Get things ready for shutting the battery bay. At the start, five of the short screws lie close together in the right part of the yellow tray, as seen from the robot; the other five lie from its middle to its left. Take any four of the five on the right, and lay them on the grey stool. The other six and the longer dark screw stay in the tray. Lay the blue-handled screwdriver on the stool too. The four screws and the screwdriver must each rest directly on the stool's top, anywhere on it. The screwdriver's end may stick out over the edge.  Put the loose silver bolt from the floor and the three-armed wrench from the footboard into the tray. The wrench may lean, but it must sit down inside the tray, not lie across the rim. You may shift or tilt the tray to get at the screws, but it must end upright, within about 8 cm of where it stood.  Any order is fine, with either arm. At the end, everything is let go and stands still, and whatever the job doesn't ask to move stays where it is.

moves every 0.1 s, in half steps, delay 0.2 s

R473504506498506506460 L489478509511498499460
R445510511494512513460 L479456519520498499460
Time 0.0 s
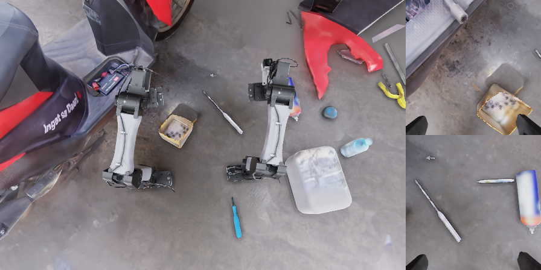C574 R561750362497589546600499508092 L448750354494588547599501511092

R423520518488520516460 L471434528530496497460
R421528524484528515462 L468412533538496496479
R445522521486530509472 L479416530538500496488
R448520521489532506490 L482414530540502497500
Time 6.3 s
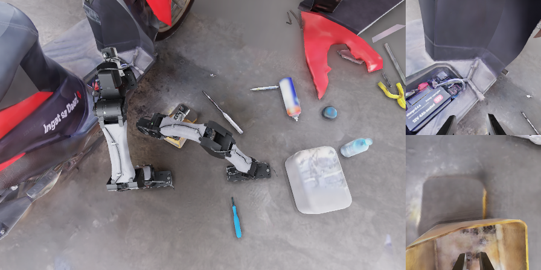C574 R477804344532584544581500441015 L433719367493556583598489516032

R488504516505498515500
R490502518505498515500
R493502518504498514500
R496504517504498511500
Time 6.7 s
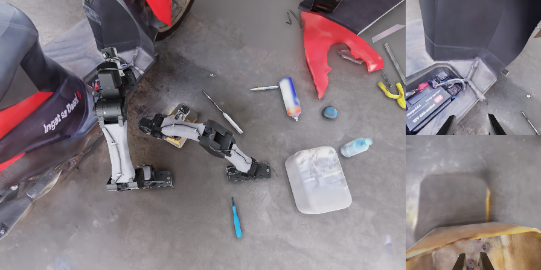C574 R477808345530584544581501442015 L433719367493556583598489516032

R494500516504498511500
R493496515504498511500
R494494513504498511500
R495494512504498511500
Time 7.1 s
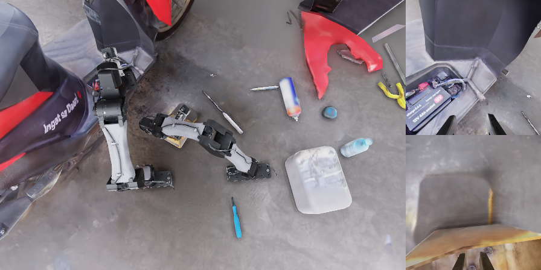C574 R477809345530585544581502442015 L433719367493556583598489516032

R495494512504498511500
R495490512504498511500
R494486510504500511500
R493484508503500508500
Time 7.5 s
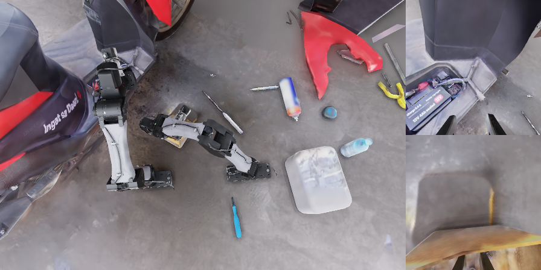C574 R477811346529585545582502442015 L433719367493556583598489516032

R495490503
hold
hold
hold
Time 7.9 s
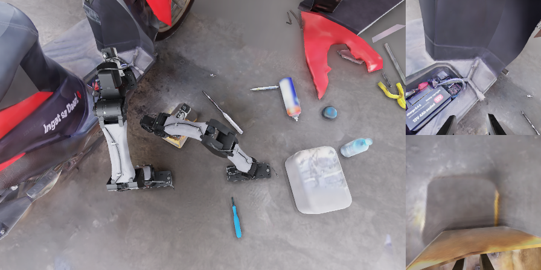C574 R476808347525585546581507442015 L433719367493556583598489516032

hold
R503518500
R506532500
R504544501
R502548504
R498536506
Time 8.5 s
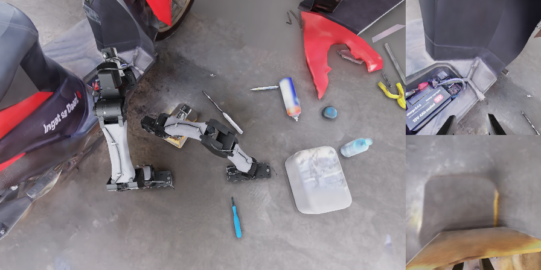C574 R477811347526585546581506442015 L433719367493556583598489516032

R498538506
R499540504
R502544504
R503546503
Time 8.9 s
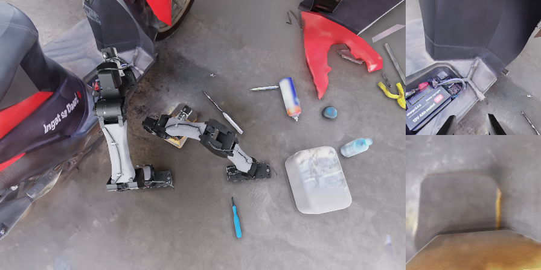C574 R477813347524585547581509442015 L433719367493556583598489516032

R504550501497500495500
R504546501497500495500
R506546500497500492500
R507546498497500492500
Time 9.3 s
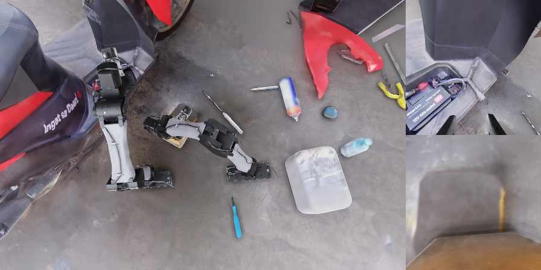C574 R476816348523585547581510443015 L433719367493556583598489516032

R507544498497500492500
R507538498497500492500
R506532500497500492500
R507530498497500492500
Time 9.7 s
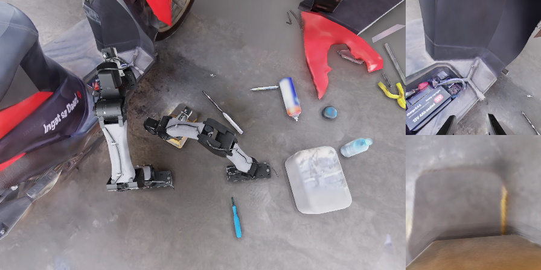C574 R476818348523585547581510442015 L433719367493556583598489516032

R507530498497500492500
R507530498497500492500
R506524500497500495500
R503514500
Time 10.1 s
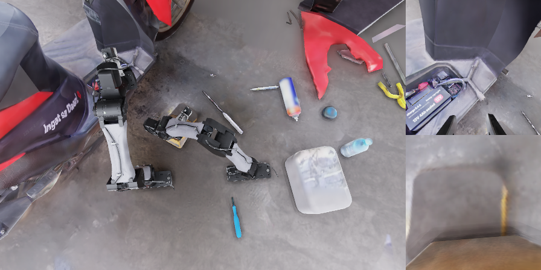C574 R477820348524585546581508442015 L433719367493556583598489516032

R503504500
hold
hold
R501502498500500500495
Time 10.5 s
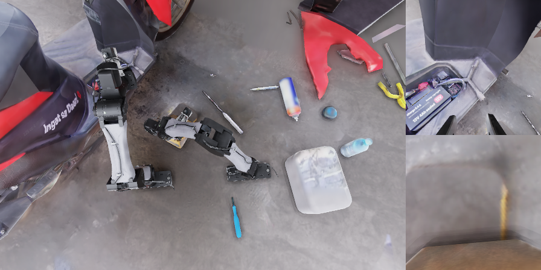C574 R477821348525585546582507443015 L433719367493556583598489516032

R501502498500500500495
R501502498500500500495
R501502498500500500495
R501502498500500500495
R498502499500500500495
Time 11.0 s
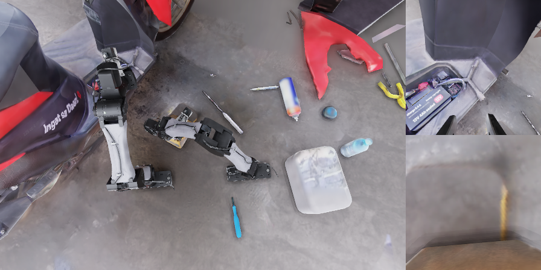C574 R477822348525585546582507443012 L433719367493556583598489516032

R498488499498500499508
R497474497
R495454496
R495434496
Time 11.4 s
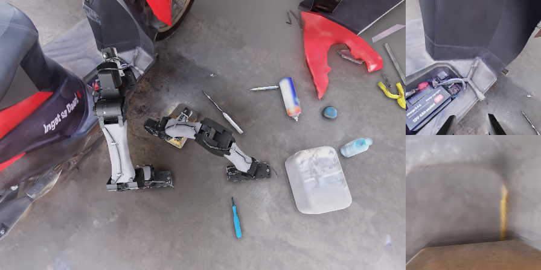C574 R477822348525585546582507443012 L433719367493556583598489516032

R494408492
R496388489
R499370483
R503354481
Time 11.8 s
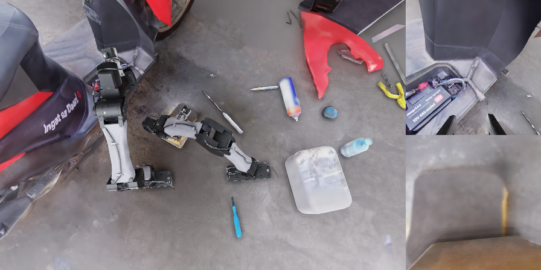C574 R476816349526585546582506443012 L433719367493556583598489516032

R507352477
R511358472
R516394472
R519428472
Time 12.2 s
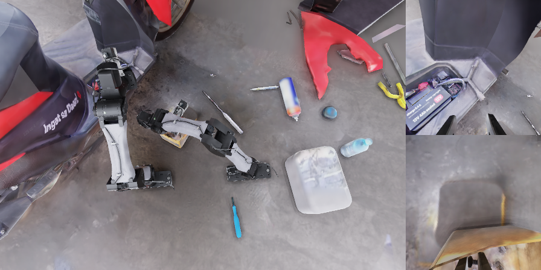C574 R473800350525585546581507442012 L433719367493556583598489516032

R519450475
R513454476
R508456478
R504456480
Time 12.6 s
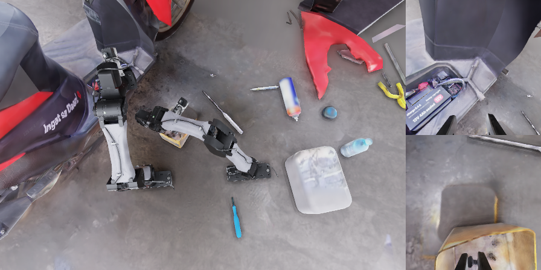C574 R475796348528585545582504442012 L433719367493556583598489516032

R503458484500500506500
R504468490
R505486494
R504500495
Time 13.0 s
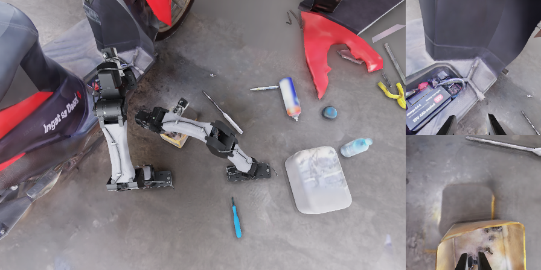C574 R475791347526585546582507442012 L433719367493556583598489516032

R500508497
R497508497
R496508499
R497508500
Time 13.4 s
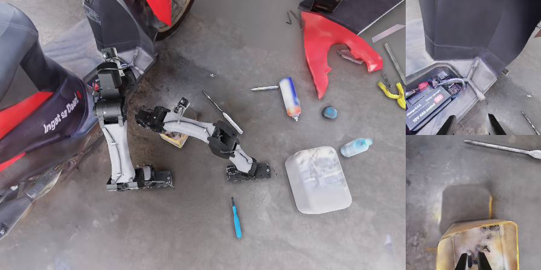C574 R476790346526585546581506442012 L433719367493556583598489516032

R497506500
R497506500
R497506500
R499506502
R499506502
R499506502
R499506502
R499506502
R497506500
R499506502
R499506502
R517492520502506504500
R534480540502510507500
R553472554502516507500
R569460567503520508500
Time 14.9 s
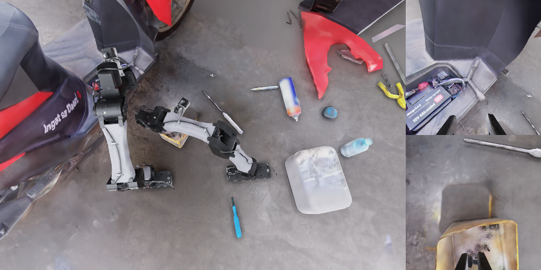C574 R477790347527585545581506441012 L433719367493556583598489516032

R573450566504518511500
R553454543504512511500
R554460539503510508500
R561466540502512507500
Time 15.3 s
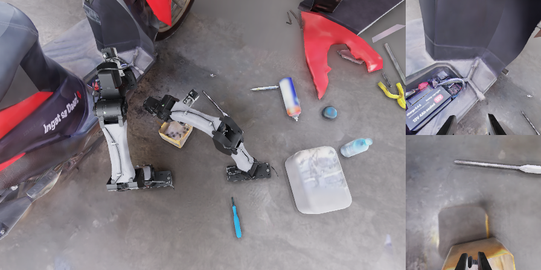C574 R487787357530586542573507432012 L433719367493556583598489516032

R575468544502514507500
R564468539503512508500
R563466534503512508500
R563466534505512510500
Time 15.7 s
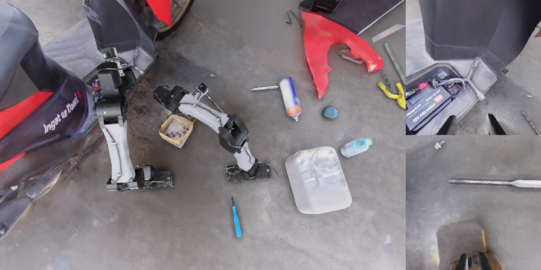C574 R497785363533586538567507426012 L433719367493556583598489516032

R576468537503516508500
R565470532503512508500
R566468528505512510500
R571470522503512508500
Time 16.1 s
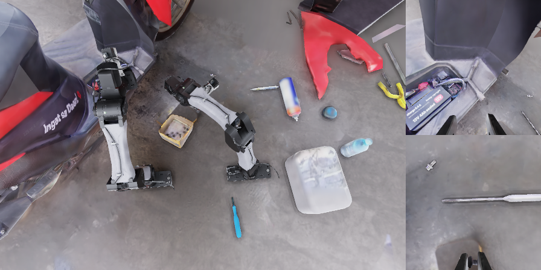C574 R507783368535587535561507421012 L433719367493556583598489516032

R582470524505516510500
R568470522506512508500
R568472516506512508500
R569472515506512508500
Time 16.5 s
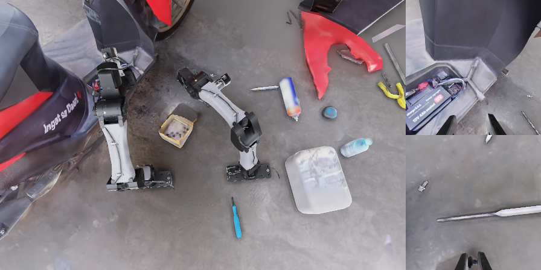C574 R518781372537587531553507416012 L433719367493556583598489516032

R583472514506514508500
R569472515508512507500
R569472507509512508500
R571472503509512508500
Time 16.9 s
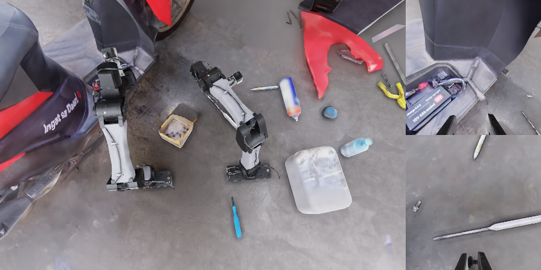C574 R529779373539588528546508412012 L433719367493556583598489516032

R584472501509516508500
R570472505509514508500
R567474500510512506500
R569476494509512505500
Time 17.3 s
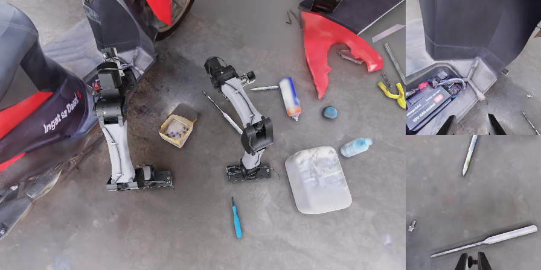C574 R541777374539588525538509408012 L433719367493556583598489516032

R584476491509516505500
R568474495510512506500
R566474491512512505500
R568478485512512505500
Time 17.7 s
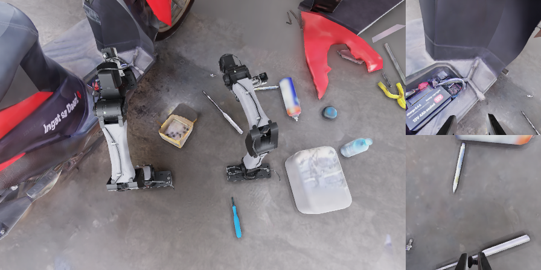C574 R552776372541589521529509405012 L433719367493556583598489516032

R582476481512516505500
R590474475512520505500
R586474474513518503500
R577478472511516502500
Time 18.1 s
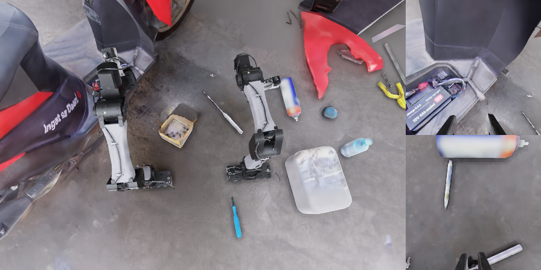C574 R564774369541589518520510403012 L433719367493556583598489516032

R577480469510516501500
R577478466511518499500
R576480465511516499500
R574480461511518499500
